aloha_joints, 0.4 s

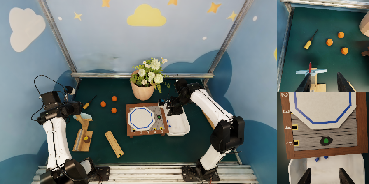R joints 17 99 89 -71 -21 -72, 316 -145 171, 3 38 -92, 100 1 3, 48. L joints 29 67 65 -47 26 18, 307 393 243, 72 -10 -68, -3 -99 12, 41. Camera -125 58 890, 64 -1 -77, 0 -100 2
[0.512, 1.169, 1.141, -0.825, 0.458, 0.308, 0.45, 0.298, 1.731, 1.560, -1.242, -0.374, -1.259, 0.52]

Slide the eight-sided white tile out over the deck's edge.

[0.443, 1.207, 1.162, -0.921, 0.629, 0.131, 0.46, 0.522, 1.944, 1.787, -1.328, -0.153, -1.114, 0.53]
